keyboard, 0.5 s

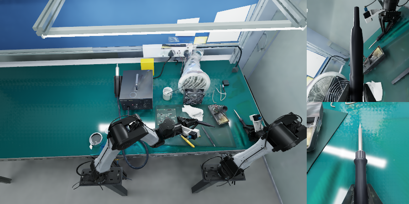R 537 930 436, -27 60 76, 95 2 32, 19. L 213 815 414, 92 5 39, 19 81 -55, 20. Camera 943, -1 83 56, 100 1 0

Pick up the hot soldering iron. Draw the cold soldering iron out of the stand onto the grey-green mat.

R> x19 L> f1 x20
